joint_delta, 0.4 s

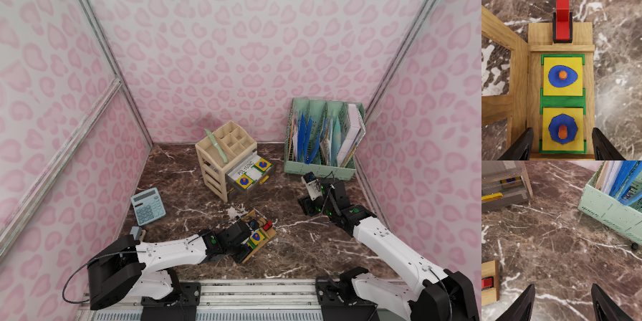R joints 20 63 40 -23 0 -6, 301 -198 153, 67 24 -71, 40 -91 7, 63. L joints -61 75 33 -17 -5 -9, 156 51 55, 32 -40 -86, -78 -63 1, 61. Camera -117 55 887, 64 1 -77, 0 -100 -1

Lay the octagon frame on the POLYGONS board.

R500500500500500500501 L497518492522493492501
